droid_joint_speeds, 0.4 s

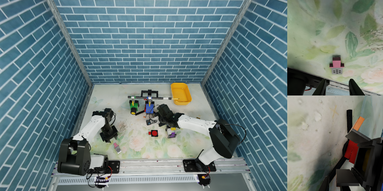R joints 42 90 52 -12 3 -72, 308 -42 82, 50 38 -78, 75 25 61, 18. L joints -7 76 47 -71 9 -41, 151 260 66, -20 -14 -97, 57 -82 0, 37. Camera -127 61 877, 64 -2 -77, -2 -100 1

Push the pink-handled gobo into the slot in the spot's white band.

[0.00, -0.17, 0.09, -0.27, 0.00, -0.01, 0.81, 0.00, 0.00, 0.00, 0.00, 0.00, 0.00, 0.59]
